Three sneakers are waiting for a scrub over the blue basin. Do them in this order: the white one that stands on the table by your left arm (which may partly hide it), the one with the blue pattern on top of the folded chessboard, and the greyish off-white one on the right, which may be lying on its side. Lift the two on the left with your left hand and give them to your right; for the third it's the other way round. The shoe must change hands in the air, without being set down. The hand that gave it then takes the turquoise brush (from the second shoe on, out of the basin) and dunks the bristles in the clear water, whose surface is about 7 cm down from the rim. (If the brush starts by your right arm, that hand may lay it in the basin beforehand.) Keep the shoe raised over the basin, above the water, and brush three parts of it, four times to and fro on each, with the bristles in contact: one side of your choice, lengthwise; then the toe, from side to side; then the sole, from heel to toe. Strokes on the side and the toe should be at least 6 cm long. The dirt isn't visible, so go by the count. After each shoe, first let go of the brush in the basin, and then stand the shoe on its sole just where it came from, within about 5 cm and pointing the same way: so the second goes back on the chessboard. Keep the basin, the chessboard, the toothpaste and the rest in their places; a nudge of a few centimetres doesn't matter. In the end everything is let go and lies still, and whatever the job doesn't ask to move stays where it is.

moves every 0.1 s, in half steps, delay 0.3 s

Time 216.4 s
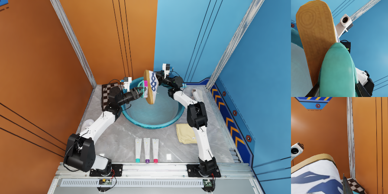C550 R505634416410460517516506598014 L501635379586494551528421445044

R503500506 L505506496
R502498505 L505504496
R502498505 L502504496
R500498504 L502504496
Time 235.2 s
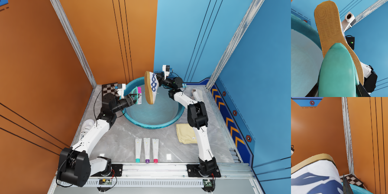C550 R508641419409466525522513597014 L490643372582505556538422451044

R540482467520512470490 L526608529495506563490
R535500471517510468490 L533610528496506563490
R535508475515510467490 L532604530498506564490
R537508476515510467490 L529598531501504564490
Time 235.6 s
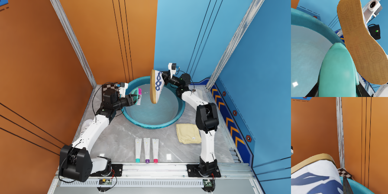C550 R518634416410474534534503594014 L491653375581526553555434449044

R539502473514510469490 L528596533503504564490
R538496470516508470490 L526596532502504562490
R537492472516510473490 L526596532502504562490
R535494471516508473490 L525598531503504560490
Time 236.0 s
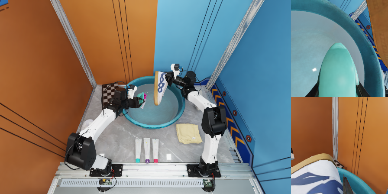C550 R526636415410486542543496590014 L497668378572549549569450448044

R534498473516508474490 L525596531501504559490
R533500472516506474490 L523596530502504557490
R533498472516504474490 L521594529501504555490
R528498472516502477490 L518596525501504550490
